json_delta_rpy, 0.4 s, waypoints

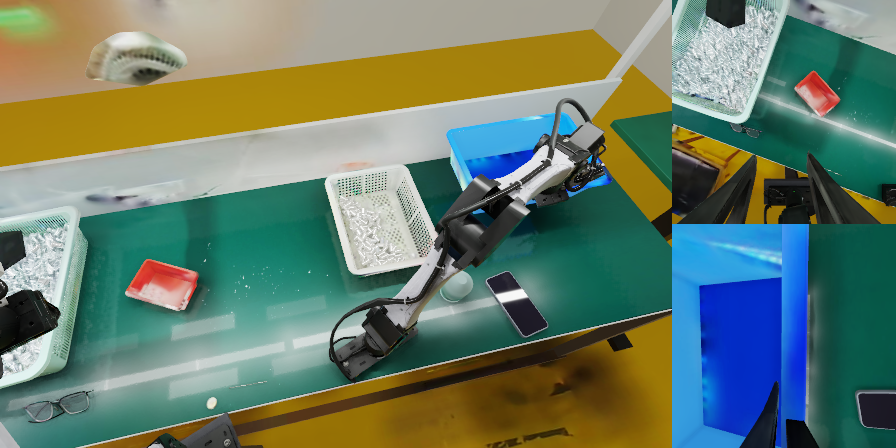R 60 -753 166, 8 -47 -88, -90 34 -27, 4. L 272 272 309, 44 -1 -90, 0 -100 1, 49. Camera -115 -46 851, 45 -28 -85, -53 -85 0

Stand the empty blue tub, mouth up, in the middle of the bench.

{"right": {"position": {"x": 1.6, "y": -1.3, "z": 28.4}, "rotation": {"roll": -2.7, "pitch": 0.4, "yaw": -0.5}, "grip": 0.00}, "left": {"position": {"x": 0.0, "y": 0.0, "z": -0.1}, "rotation": {"roll": 0.1, "pitch": 0.0, "yaw": 0.0}}}
